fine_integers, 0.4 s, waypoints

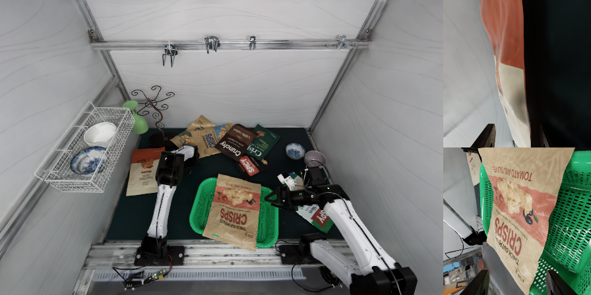R 162 -156 183, 14 78 -61, -3 -61 -79, 52. L 436 376 27, 2 95 -32, -8 -32 -95, 40. Camera -132 50 885, 64 -1 -77, -1 -100 0
16243,-15555,18347,-22268,1063,-1437,5150,43553,37600,2708,-18936,898,354,4028

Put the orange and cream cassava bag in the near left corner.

16274,-15578,18289,-22299,1005,-1417,5274,44176,39794,3308,-19200,499,-140,3973
